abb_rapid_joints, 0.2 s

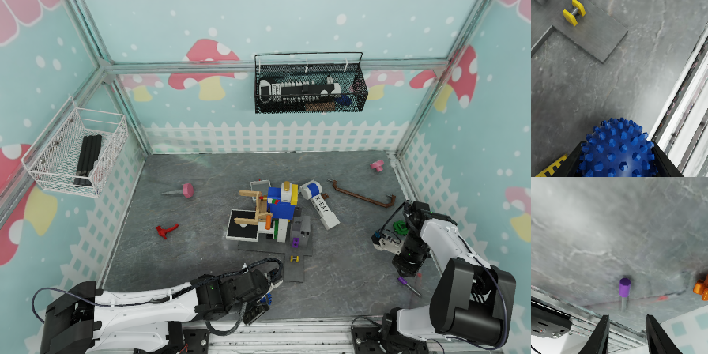R joints -17 81 49 -63 10 -62, 182 -389 69, -13 -15 -98, 71 -71 1, 35. L joints -72 64 31 -26 -6 -9, 102 58 67, 26 -45 -86, -86 -50 0, 59. Camera -121 48 892, 63 -1 -77, -1 -100 0
T_ROB_R: MoveAbsJ [-17.1,81.1,49.4,-63.0,10.2,-61.6], vmax, fine, tool0;
T_ROB_R: g_MoveTo 35.1;
T_ROB_L: MoveAbsJ [-71.7,63.7,31.1,-26.4,-6.1,-9.3], vmax, fine, tool0;
T_ROB_L: g_MoveTo 58.5;

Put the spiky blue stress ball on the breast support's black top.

T_ROB_L: MoveAbsJ [-71.6,63.2,31.4,-28.3,-6.1,-9.1], vmax, fine, tool0;
T_ROB_L: g_MoveTo 56.9;
